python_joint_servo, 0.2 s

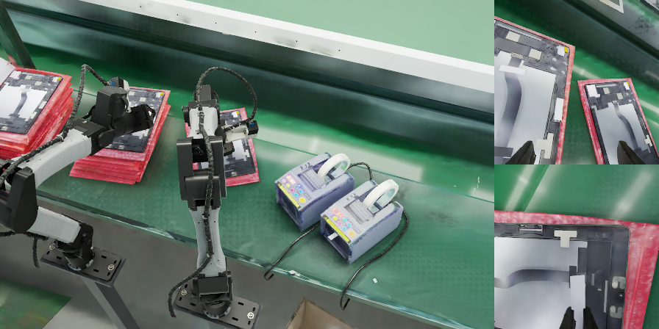R joints 24 113 87 -51 18 80, 409 -68 80, 32 -20 -93, -82 -55 -17, 9. L joints -6 70 46 -13 -5 -31, 371 166 185, 81 0 -59, 28 -89 37, 65. Camera -379 -421 1203, 55 21 -81, 33 -94 -1
right.servo_j([0.414, 1.979, 1.517, -0.882, 0.312, 1.391])
right.gripper.move(0.009)
left.servo_j([-0.106, 1.221, 0.811, -0.224, -0.093, -0.545])
left.gripper.move(0.065)

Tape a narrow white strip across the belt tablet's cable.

right.servo_j([0.440, 2.138, 1.721, -0.948, 0.263, 1.447])
right.gripper.move(0.006)
left.gripper.move(0.066)
